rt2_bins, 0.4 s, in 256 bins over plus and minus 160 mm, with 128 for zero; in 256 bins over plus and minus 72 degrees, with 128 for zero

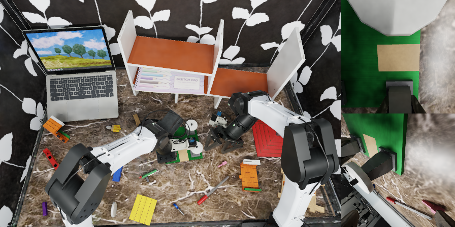R 281 -143 71, -38 55 -74, 8 -78 -62, 96. L 280 25 35, 3 -26 -96, -99 -11 0, 25. Camera 22 40 818, 49 -2 -87, -3 -100 1

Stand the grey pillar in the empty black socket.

0 128 128 128 128 128 128 0 127 129 125 128 128 128 227
